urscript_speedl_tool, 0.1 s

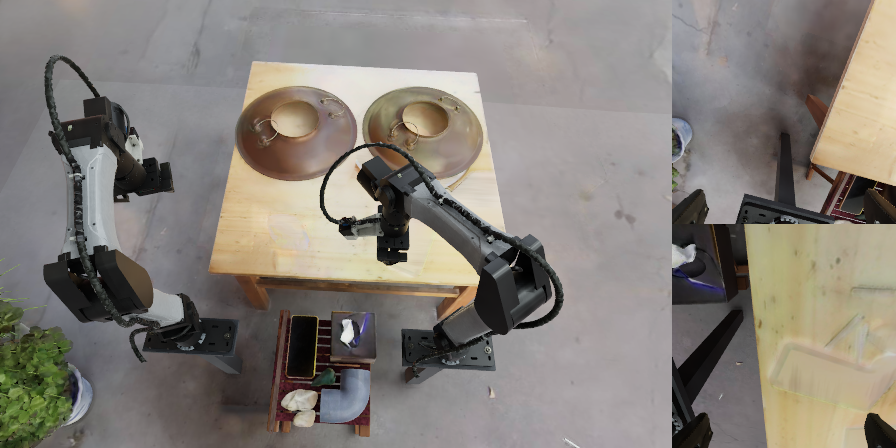R 128 824 388, 2 100 0, 5 0 100, 90. L -398 732 463, -5 98 19, 97 0 26, 92. Camera 1437, 1 88 47, 100 -1 0

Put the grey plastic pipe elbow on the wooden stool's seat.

speedl(in_tool([0.000, 0.000, 0.000, 0.00, 0.00, 0.00]), a=5) # right
rq_move(8) # right
speedl(in_tool([0.000, 0.000, 0.000, 0.00, 0.00, 0.00]), a=5) # left
rq_move(1) # left
